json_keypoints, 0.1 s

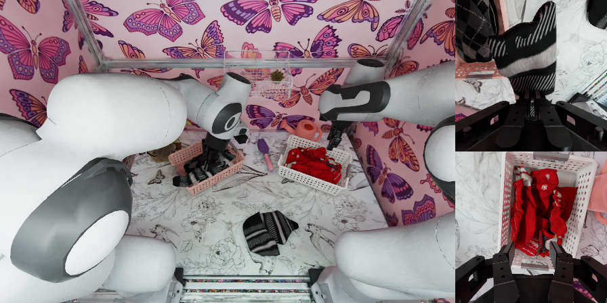R 463 -331 232, 0 -1 -100, 95 -31 0, 46. L 332 133 249, -18 30 -94, -86 -50 1, 5. Camera -136 61 890, 64 1 -77, 1 -100 0
{"right": {"points": [462.5, -330.2, 351.8, 431.4, -320.6, 231.7, 494.3, -341.2, 232.0]}, "left": {"points": [352.8, 97.6, 362.0, 320.8, 126.8, 249.4, 342.3, 139.2, 249.2]}}

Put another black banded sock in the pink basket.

{"right": {"points": [462.4, -330.2, 351.9, 431.4, -320.6, 231.7, 494.1, -341.1, 232.0]}, "left": {"points": [381.3, 95.8, 349.0, 352.8, 124.1, 235.5, 370.3, 134.4, 235.5]}}
